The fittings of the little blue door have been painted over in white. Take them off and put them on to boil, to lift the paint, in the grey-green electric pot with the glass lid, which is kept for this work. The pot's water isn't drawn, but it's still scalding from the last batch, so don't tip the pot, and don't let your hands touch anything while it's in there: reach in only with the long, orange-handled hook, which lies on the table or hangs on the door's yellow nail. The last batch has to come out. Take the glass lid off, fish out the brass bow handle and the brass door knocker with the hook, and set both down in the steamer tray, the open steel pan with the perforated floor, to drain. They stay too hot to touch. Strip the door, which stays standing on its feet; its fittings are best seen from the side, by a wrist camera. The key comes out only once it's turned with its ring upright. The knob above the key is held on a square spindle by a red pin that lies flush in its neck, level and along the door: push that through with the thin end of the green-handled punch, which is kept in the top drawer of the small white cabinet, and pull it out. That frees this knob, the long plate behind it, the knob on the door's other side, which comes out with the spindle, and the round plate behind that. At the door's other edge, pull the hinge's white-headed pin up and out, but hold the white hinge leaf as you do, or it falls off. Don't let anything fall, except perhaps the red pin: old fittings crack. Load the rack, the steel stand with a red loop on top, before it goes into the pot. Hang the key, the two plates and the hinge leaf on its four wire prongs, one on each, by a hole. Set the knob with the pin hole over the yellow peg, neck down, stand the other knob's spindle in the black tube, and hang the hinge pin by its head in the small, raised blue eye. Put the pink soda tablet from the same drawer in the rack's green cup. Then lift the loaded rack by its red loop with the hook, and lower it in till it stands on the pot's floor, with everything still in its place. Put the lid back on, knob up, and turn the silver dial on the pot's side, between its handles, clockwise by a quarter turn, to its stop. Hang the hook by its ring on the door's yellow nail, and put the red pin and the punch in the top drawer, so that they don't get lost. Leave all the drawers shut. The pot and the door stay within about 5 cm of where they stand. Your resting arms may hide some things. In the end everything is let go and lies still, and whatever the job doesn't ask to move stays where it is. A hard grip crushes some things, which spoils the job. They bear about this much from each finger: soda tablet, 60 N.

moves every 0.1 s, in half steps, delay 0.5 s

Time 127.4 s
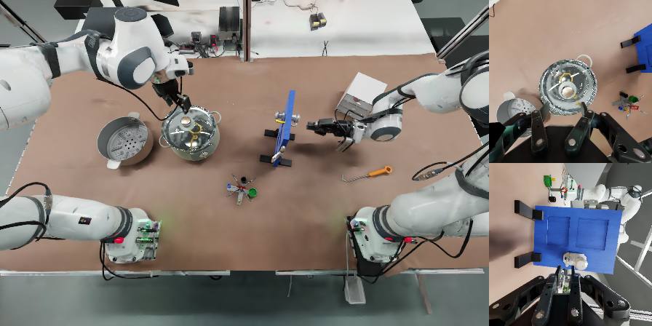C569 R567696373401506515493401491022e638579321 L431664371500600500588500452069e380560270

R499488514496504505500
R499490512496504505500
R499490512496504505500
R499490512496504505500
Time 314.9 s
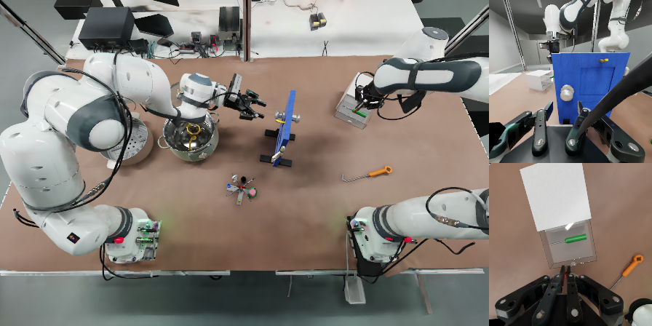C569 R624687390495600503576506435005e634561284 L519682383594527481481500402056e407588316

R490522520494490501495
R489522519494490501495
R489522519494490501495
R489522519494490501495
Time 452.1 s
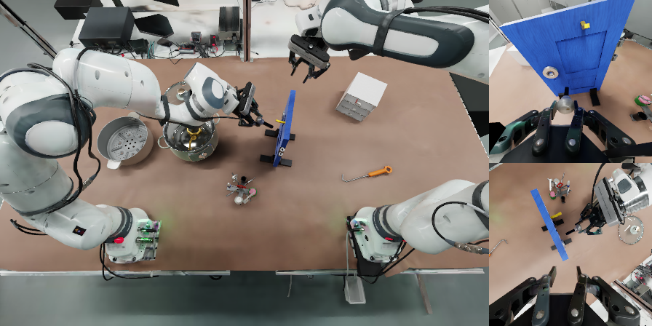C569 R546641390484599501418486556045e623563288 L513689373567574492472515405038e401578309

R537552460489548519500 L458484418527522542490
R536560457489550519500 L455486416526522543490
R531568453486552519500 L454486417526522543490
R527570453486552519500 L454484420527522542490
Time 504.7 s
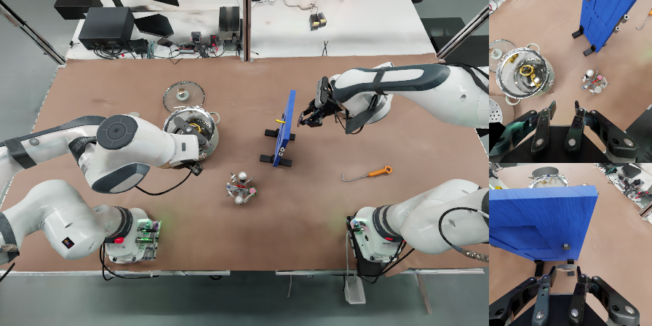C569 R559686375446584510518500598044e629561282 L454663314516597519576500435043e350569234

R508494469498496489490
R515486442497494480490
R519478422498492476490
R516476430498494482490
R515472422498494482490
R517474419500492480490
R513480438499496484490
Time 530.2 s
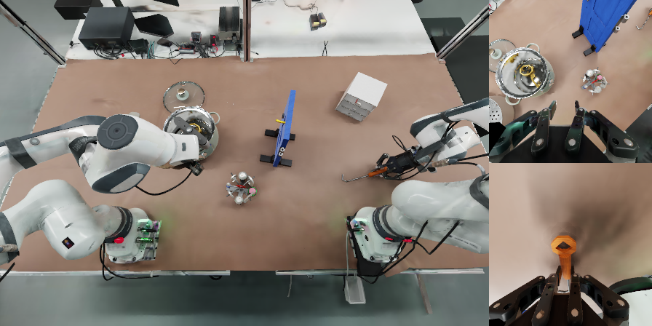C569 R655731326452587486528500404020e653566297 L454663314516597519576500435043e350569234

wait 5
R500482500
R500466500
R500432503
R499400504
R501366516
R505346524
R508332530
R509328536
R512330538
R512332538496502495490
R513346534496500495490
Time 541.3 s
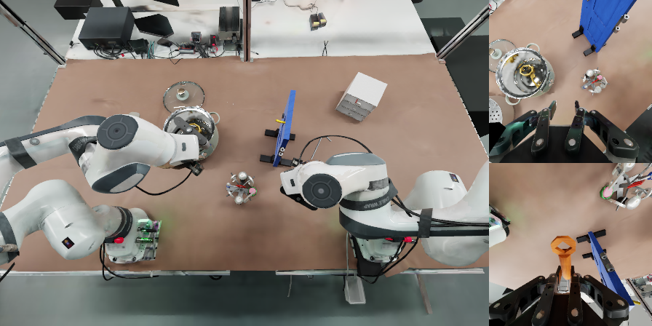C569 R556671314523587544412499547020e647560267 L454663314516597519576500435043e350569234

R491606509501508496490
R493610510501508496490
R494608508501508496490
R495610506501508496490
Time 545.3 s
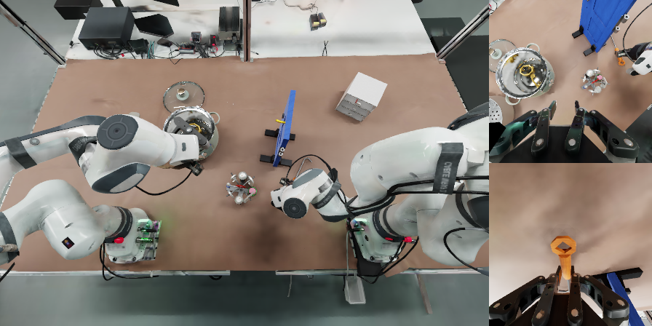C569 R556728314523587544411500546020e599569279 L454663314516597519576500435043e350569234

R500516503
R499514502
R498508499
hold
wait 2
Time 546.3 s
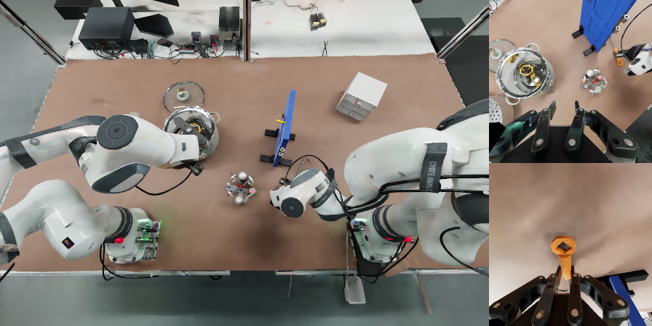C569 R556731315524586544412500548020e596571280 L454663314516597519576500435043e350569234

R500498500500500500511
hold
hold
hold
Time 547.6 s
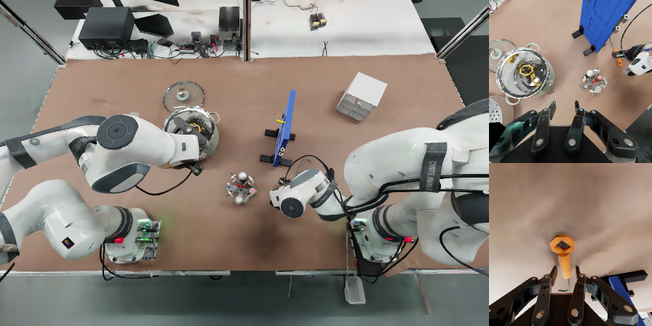C569 R556731314524587544412500548040e597570280 L454663314516597519576500435043e350569234

R522368496484502508500
R541360495472504514500
R554358494466504520500
R568366505466508523500
R575376512466510523500
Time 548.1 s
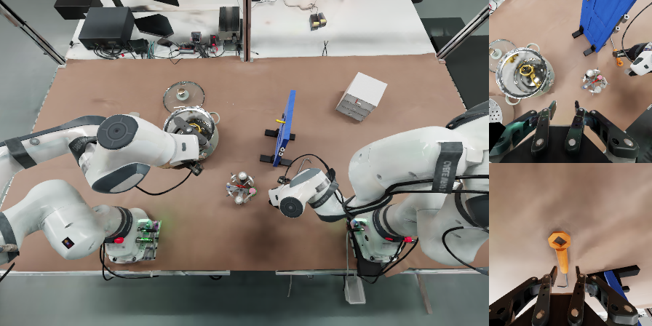C569 R554726315524586544412499548040e601568279 L454663314516597519576500435043e350569234

R589392527469514522500
R593402538472518522500
R600416553476520520500
R603426559477522518500
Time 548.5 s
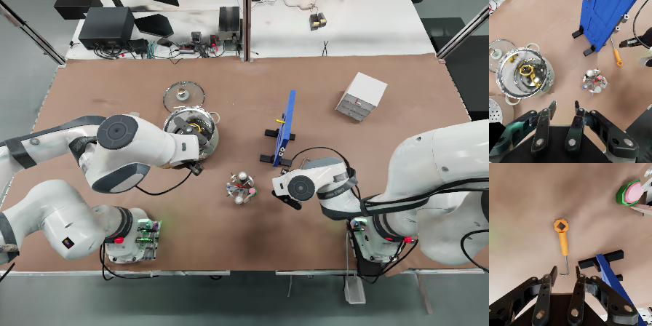C569 R555708317519592533414500551040e622561275 L454663314516597519576500435043e350569234

R602434564480524518500
R599440564480524518500
R594440568481524516500
R589436572481524516500
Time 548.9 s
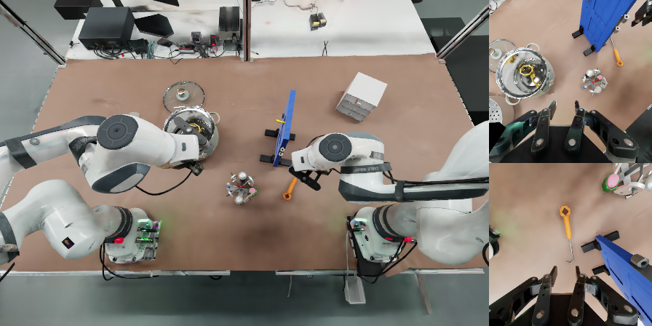C569 R566692326513597521419498559040e647560270 L454663314516597519576500435043e350569234

R584434575481524516500
R583434577483524517500
R574440571483522517500
R566444565484518515500
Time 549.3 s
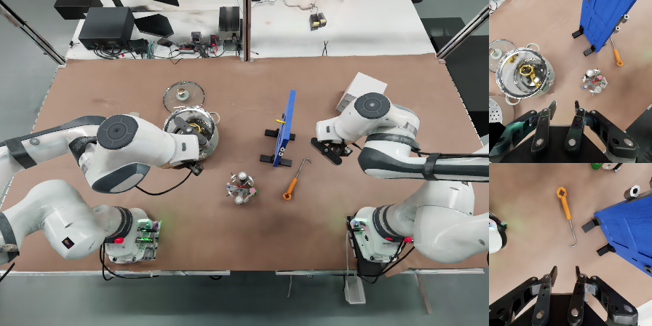C569 R583682340510599514429498570040e661563265 L454663314516597519576500435043e350569234

R546456546485514514500
R530468534486510512500
R509484514489504509500
R496494502488498506500
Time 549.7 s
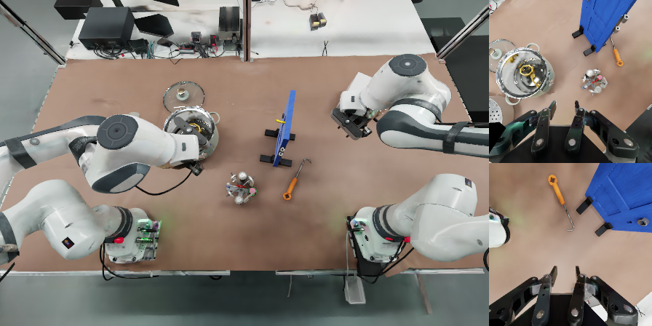C569 R598673355507599508440498580040e665565262 L454663314516597519576500435043e350569234

R489502495489496505500
R487504491489496505500
R486504492489496505500
R486504492491496506500
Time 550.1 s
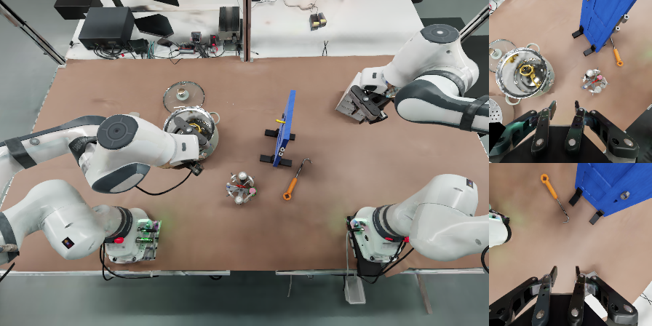C569 R608666364503600505449497586040e667566262 L454663314516597519576500435043e350569234

R486504492491496506500
R486502492491496506500
R486504492491496506500
R486504492491496506500
R486504492491496506500
R486504492491496506500
R486504492491496506500
R491502496492496504500
R494500498494496501500
R494500501
R494500498
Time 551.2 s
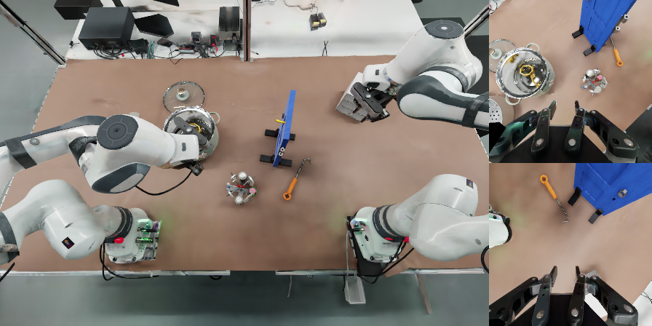C569 R609666365502600504450498586040e667566262 L454663314516597519576500435043e350569234

R494500498
R494500498
R494498498
R494498498
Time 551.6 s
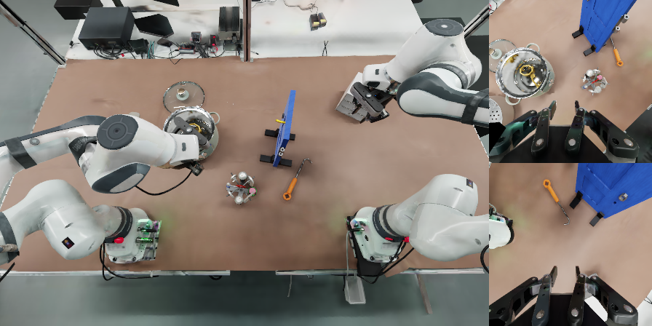C569 R608666364500600501448499586040e666565263 L454663314516597519576500435043e350569234

R494498498
R495498496
R495500496
R497500498
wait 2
L502500501e502498504
L508500503500498503500e509492511
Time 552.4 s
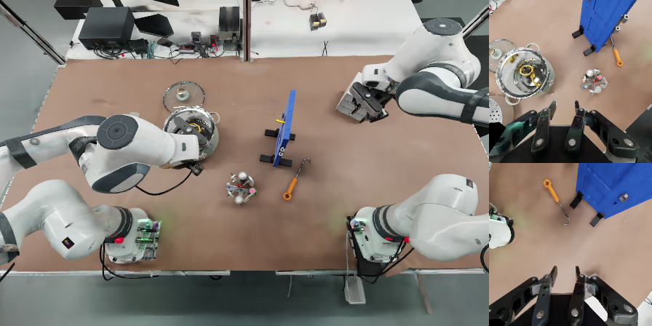C569 R608666364500600500448500585040e666565264 L454663314516597519576500435043e350569234

L518500506502498504500e518486523
L529500511504496508500e531476539
L544502517508494513500e547466558
L565506523509492514500e567456581
L584512527510492517500e589448599
L602522529510492517500e610446614
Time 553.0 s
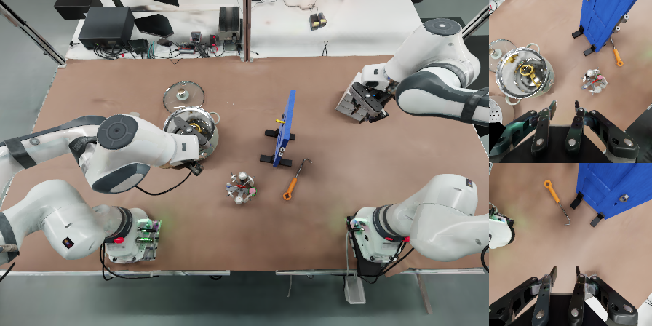C569 R607666364500600500448500585040e666565264 L454663314516597519576500435043e350569234

L618530531514492515500e627450624
L634538533515492513500e641460629
L648548531516494509500e651472632
L662558528518494506500e663486630
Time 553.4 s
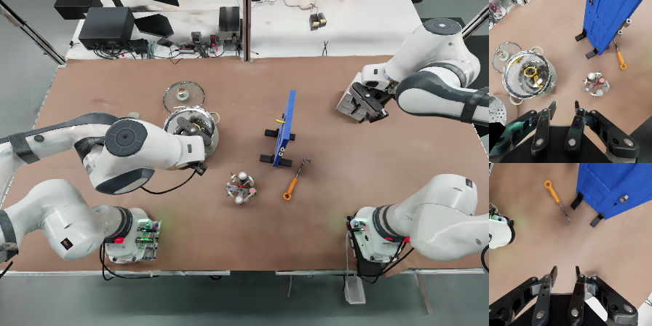C569 R607666364500600500448500585040e666565264 L457662315512596524578506438043e352567238

L672570526520494500500e669502628
L681582520521494495500e676518622
L685596510519496491500e680536613
L686606506517496487500e681552604
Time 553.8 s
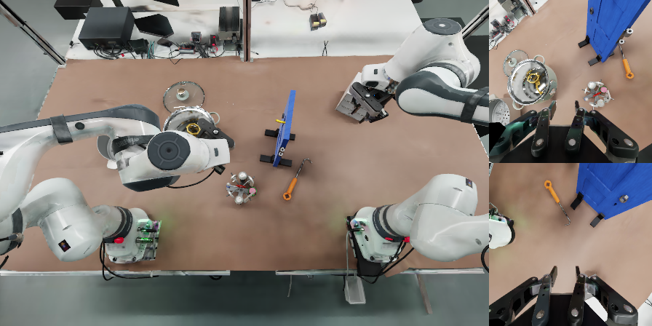C569 R607666364500600500448500585040e666565264 L470663318504594534580517443043e364561251

L685618500516496485500e678568595
L680626490514498481500e674582584
L676634479512500477500e665594572
L666638469509500474500e654602560
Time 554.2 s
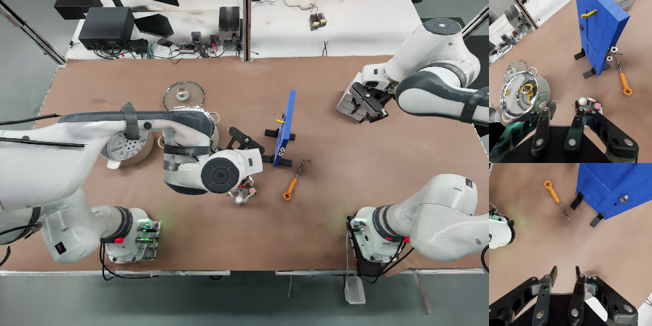C569 R607666364500600500448500585040e666565264 L491669320504589546582523448043e383561266

L653640463506500475500e642608549
L638638459503500475500e629612539
L624634459502502477500e615610532
L608626460501502478500e600606526
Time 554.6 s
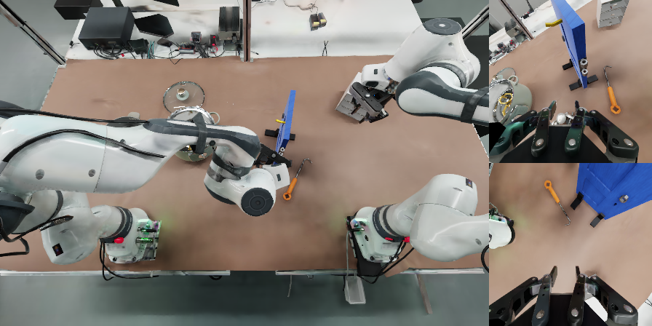C569 R607666364500600500448500585040e666565264 L515682319511583555585521452043e405567277

L591616462500502480500e585600519
L575604468498502482500e570588516
L558588475498502486500e555574513
L542568483497502490500e541558512
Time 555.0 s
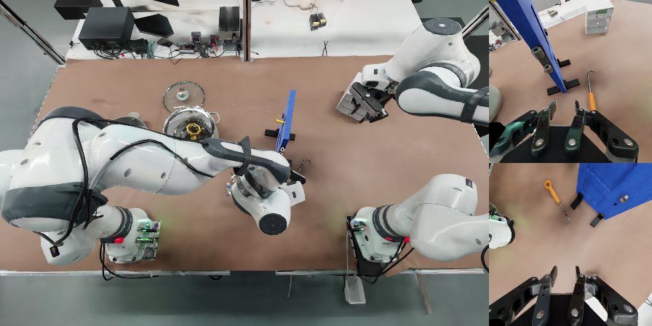C569 R607666364500600500448500585040e666565264 L534699313521578559588512453043e423579282

L529550491497502493500e529542511
L521538498
L516532499
L511532498
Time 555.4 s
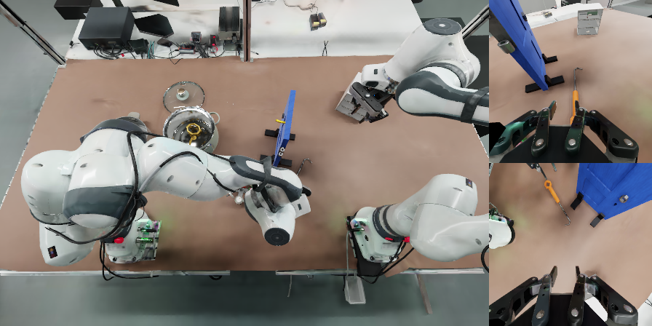C569 R607666364500600500448500585040e666565264 L546712307529574560588504453043e433590284

L510536497
L508536496
L508536496
L508536496
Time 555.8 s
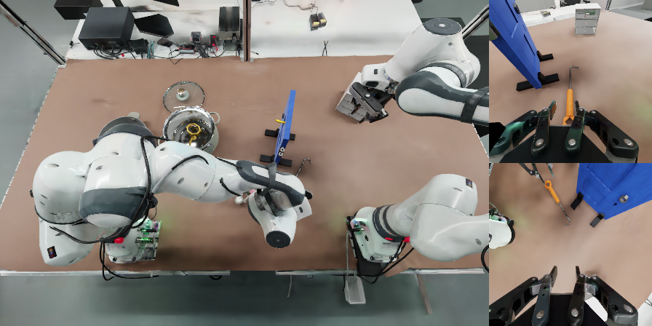C569 R607666364500600500448500585040e666565264 L549715306531574560588501453043e436594284

L508536496
L508536496
L507534497
L506526499
L506516502
L503504502
L500496503
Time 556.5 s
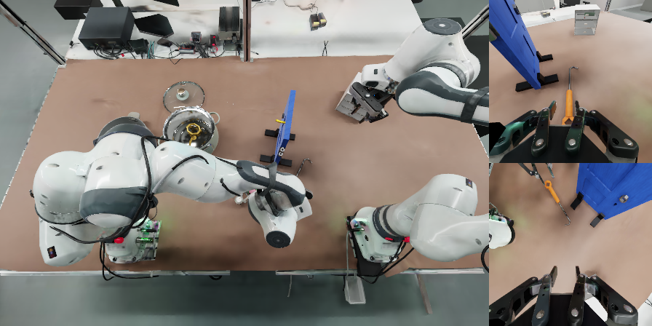C569 R607666364500600500448500585040e666565264 L549715305532573560588501452043e437594284

L499492502
L497492500
L497492500
L496494502
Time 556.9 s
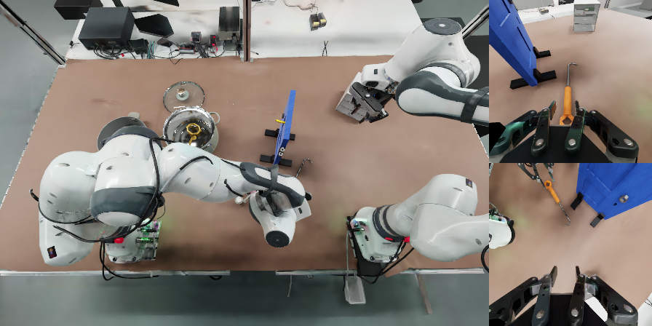C569 R607666364500600500448500585040e666565264 L550720305532574559588500452043e438597285

L496494502
L496494502
L496494502
L496494502
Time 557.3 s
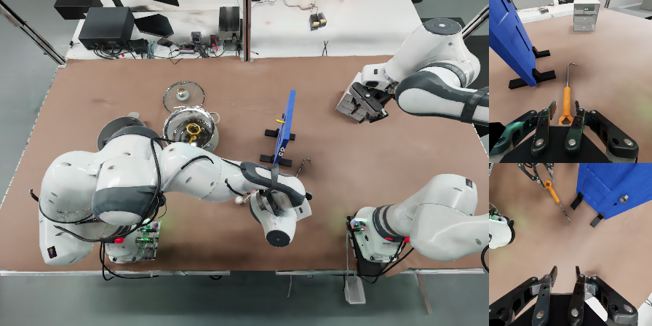C569 R607666364500600500448500585040e666565264 L551720305532574559588500452043e439598285

L496494502
L496494502
L496494499
L496494499
L496494499
L496496499
L496496499
L496498499
L493498500
L493498500
L498510506
L503520512
L509534521
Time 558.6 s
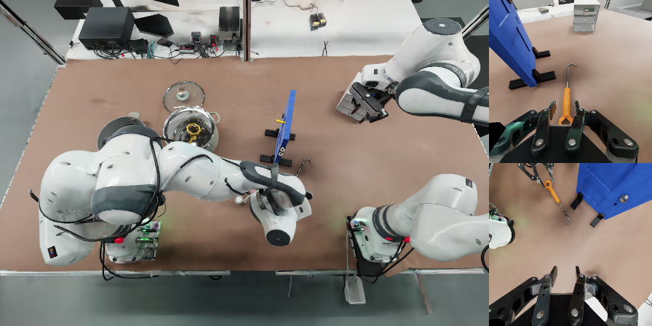C569 R607666364500600500448500585040e666565264 L551719305533574559588499452043e438597286

L516546526
L518544523
L522546521
L523542519
L523538516
L521534515
L519530514
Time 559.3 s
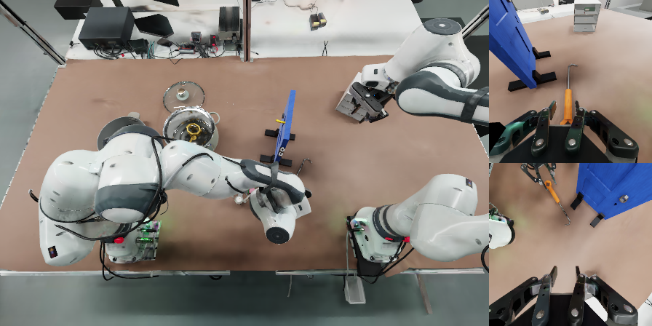C569 R607666364500600500448500585040e666565264 L551721308533574559588500452043e439599287

L519528514
L516524512
L516524512
L515526513
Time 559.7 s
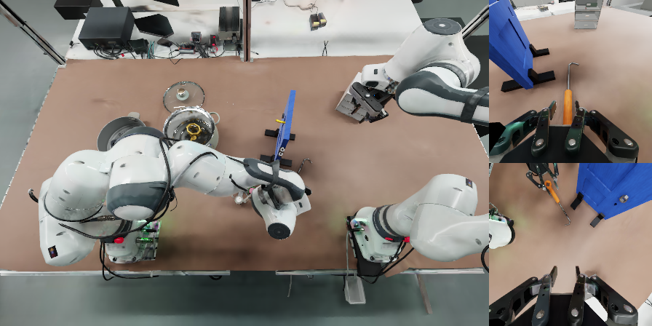C569 R607666364500600500448500585040e666565264 L552726311532574559588500452043e441602288

L513524509
L511522508
L511518505
L509514504
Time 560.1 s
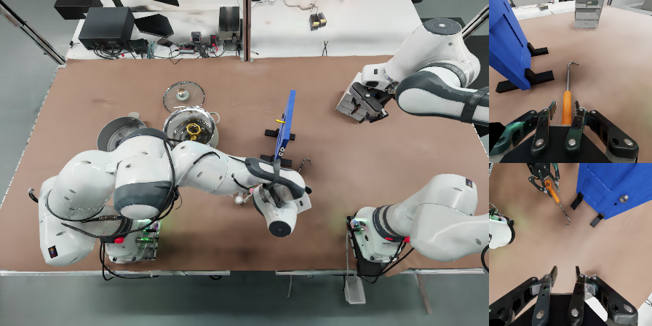C569 R607666364500600500448500585040e666565264 L554728312532574559588499453043e442605288

L510514503
L508514503
L508514503
L508514503
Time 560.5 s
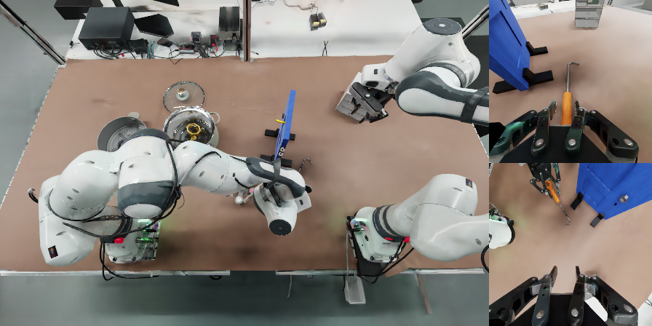C569 R607666364500600500448500585040e666565264 L554729313532574559588499453043e442606289

L508514503
L508514503
L508514503
L507510500
L506506499
L504500498
L502498497
L502496497
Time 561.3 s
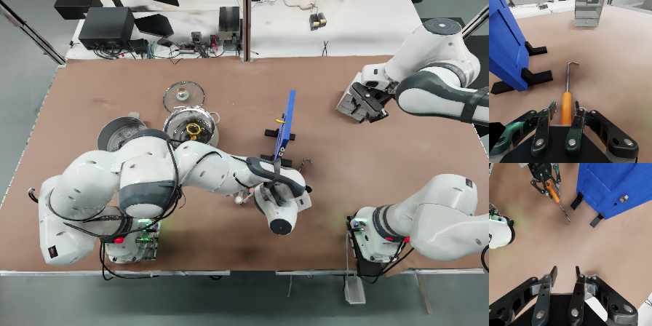C569 R607666364500600500448500585040e666565264 L555730314532574559588499452043e443607289

L502498497
hold
hold
hold
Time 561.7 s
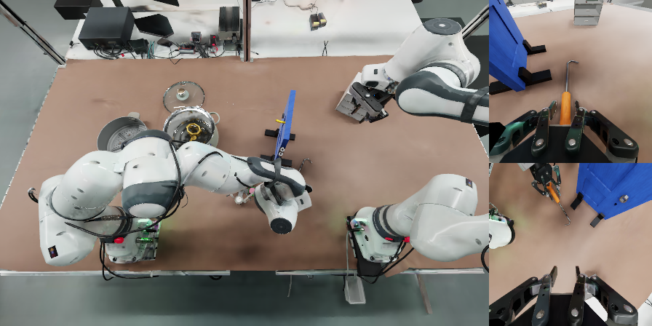C569 R607666364500600500448500585040e666565264 L555731314532574559588500452043e443608289

hold
hold
hold
hold
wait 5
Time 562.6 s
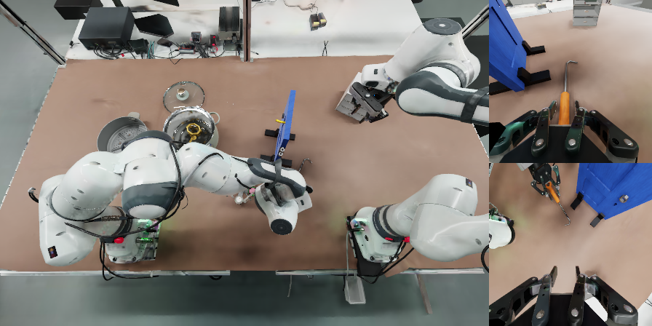C569 R607666364500600500448500585040e666565264 L556731313533574559587500451043e443608289

L497500500500498500460
L497500500500498500460
L497500500500498500460
L497500500500498500474
L497500500500498500479
L497500500500498500479
L497500500500498500479
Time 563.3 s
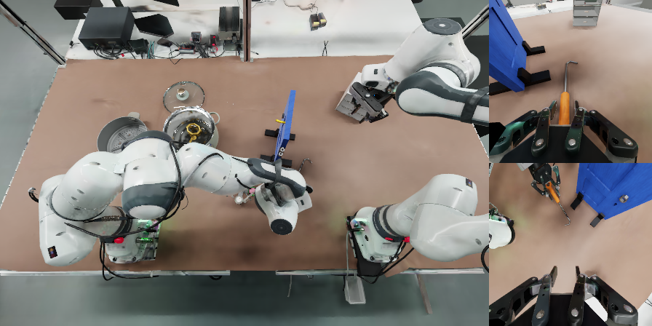C569 R607666364500600500448500585040e666565264 L556731314533574559587500451034e443608289

hold
hold
hold
hold
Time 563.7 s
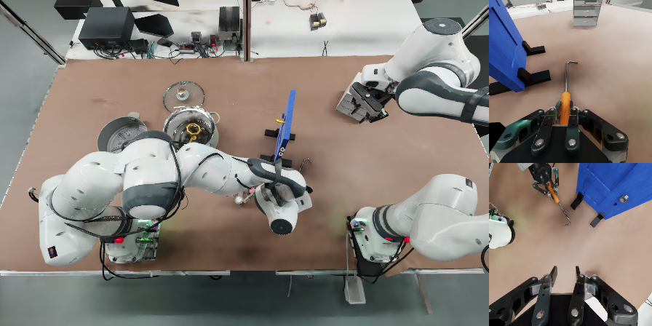C569 R607666364500600500448500585040e666565264 L556731314533574559588500452020e443608289

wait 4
L500482497
L498468499
L498432499
L498400499
L494372501
L487358501
L470356491495502506490
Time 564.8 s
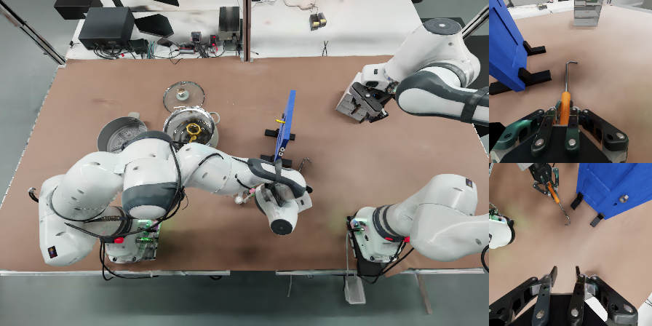C569 R607666364500600500448500585040e666565264 L556731314532574559588500452020e443608289

L455362480490500510490
L435368460481498516490
L424372445474498518490
L416372435470498518490
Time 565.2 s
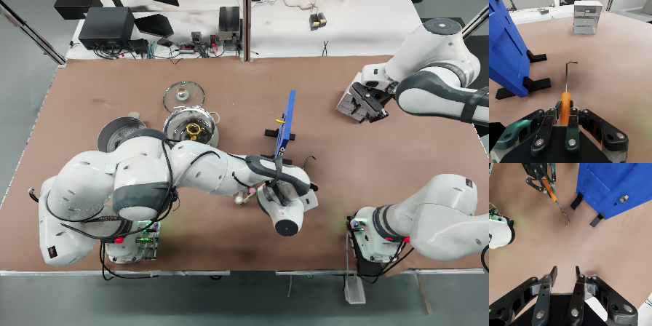C569 R607666364500600500448500585040e666565264 L559719313533573560589498454020e441603288

L415372433468496517490
L414372435468496517490
L414374438468496517490
L413380447468496517490
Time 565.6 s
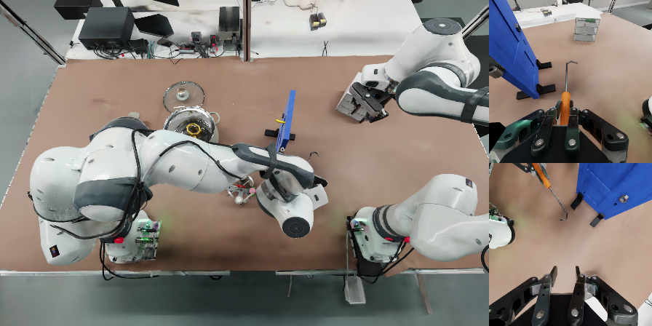C569 R607666364500600500448500585040e666565264 L556699309529578555590498457020e433591286

L411386455468496517490
L404396472467494515490
L399404486467494515490
L389414506464494516490
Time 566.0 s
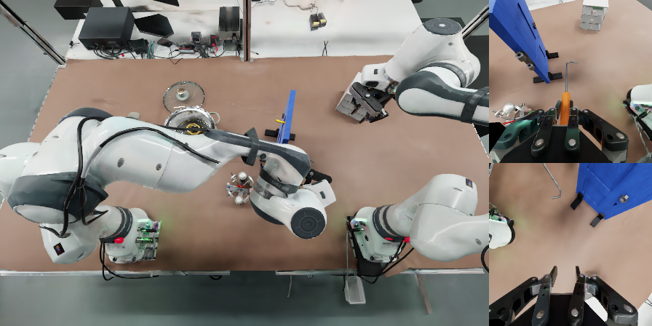C569 R607666364500600500448500585040e666565264 L546680297519589540593497462020e422579285

L383422519464492516490
L388438532468494514490
L393450539472494512490
L400460539473494510490
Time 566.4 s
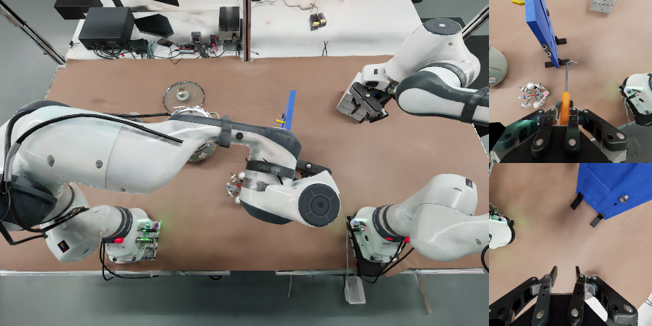C569 R607666364500600500448500585040e666565264 L534664288508597523595499468020e412571282

L403466541474494508490
L404468544474494508490
L404468547474494508490
L429476537482496504490
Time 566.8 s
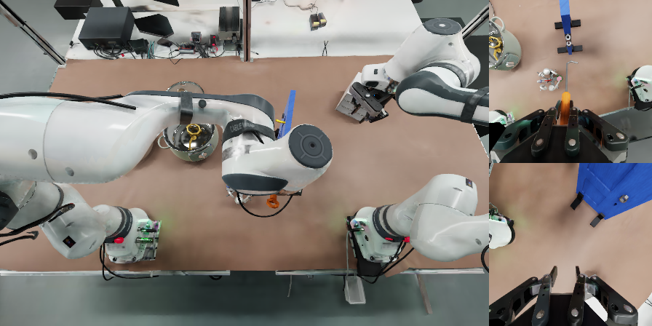C569 R607666364500600500448500585040e666565264 L518653289498600502596502473020e402566279

L431476537483496503490
L425476535480496503490
L413472541478494506490
L431476537483496503490
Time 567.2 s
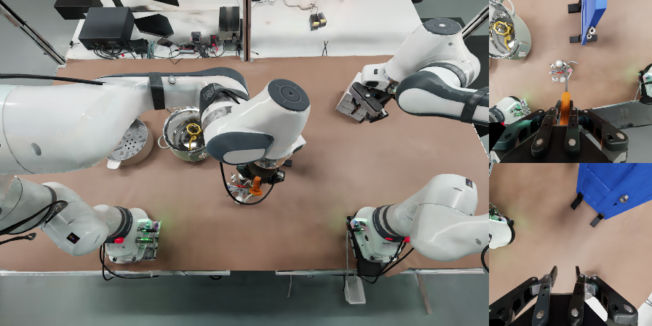C569 R607666364500600500448500585040e666565264 L505648293491599486597506477020e396564276

L432476542484496501490
L430478543483496503490
L420476549480496503490
L442480539486496499490
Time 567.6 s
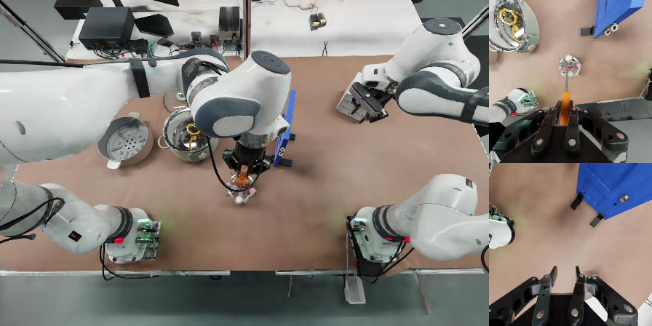C569 R607666364500600500448500585040e666565264 L494645298486596474598509480020e393563276

L443480545486496499490
L440478548486496499490
L432476557483496500490
L450478545487496498490
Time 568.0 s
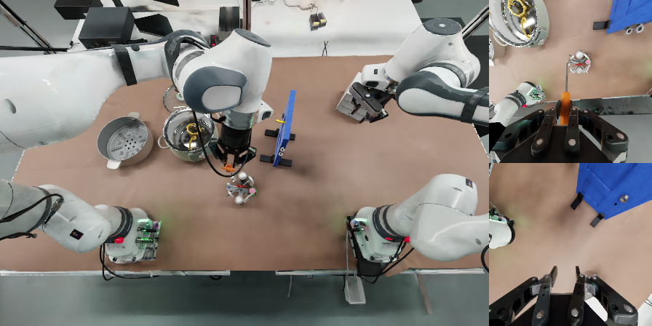C569 R607666364500600500448500585040e666565264 L483642304482592464598512482020e391562277

L452480552488496496490
L452482556490498497490
L445484566487498498490
L459488557490498497490
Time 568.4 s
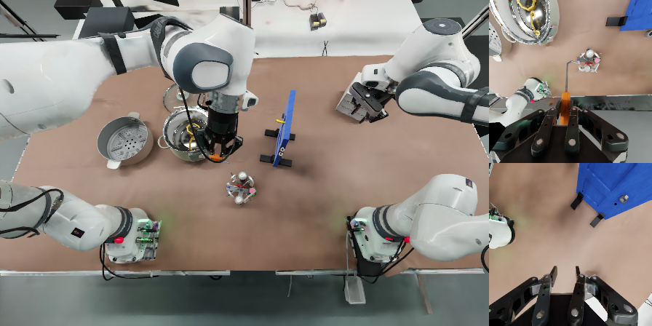C569 R607666364500600500448500585040e666565264 L474641310480588456598514484020e390562278

L457492566491500499490
L457496573491500499490
L447496583493502500490
L455498576
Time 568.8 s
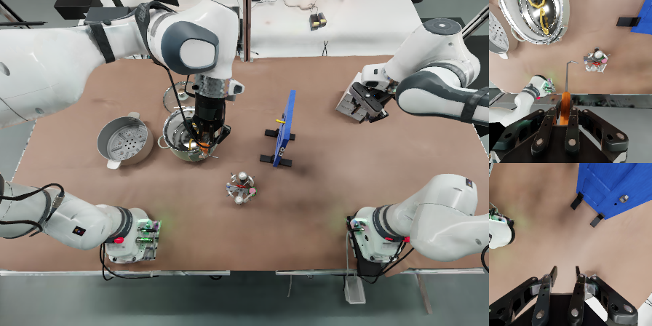C569 R607666364500600500448500585040e666565264 L465639317479584450598515486020e388562280

L451498581496502502490
L446498585496504502490
L439498591496504502490
L450498580
